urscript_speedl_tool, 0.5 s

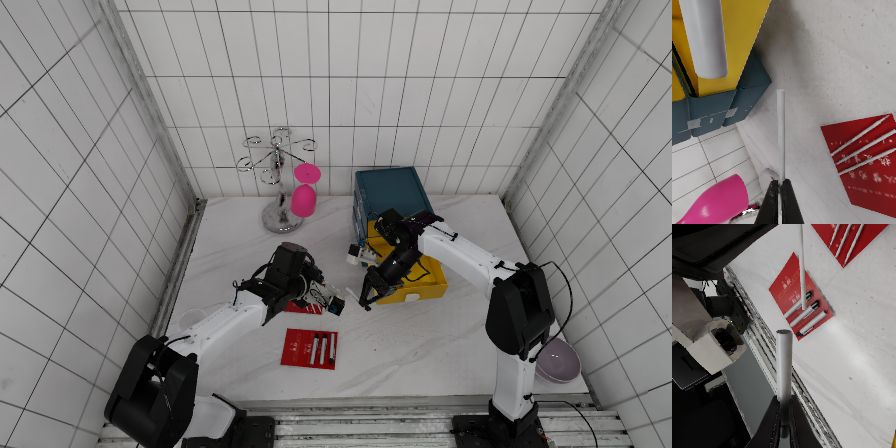R 73 736 379, -58 71 -40, 52 70 49, 9. L -39 761 454, 44 69 57, -41 72 -56, 2. Camera 906, 0 77 64, 100 -1 0

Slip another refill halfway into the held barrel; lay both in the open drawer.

speedl(in_tool([0.000, 0.000, 0.000, 0.00, 0.00, 0.00]), a=5) # right
rq_move(255) # right
speedl(in_tool([-0.001, -0.002, -0.002, 0.00, 0.00, 0.00]), a=5) # left
rq_move(255) # left
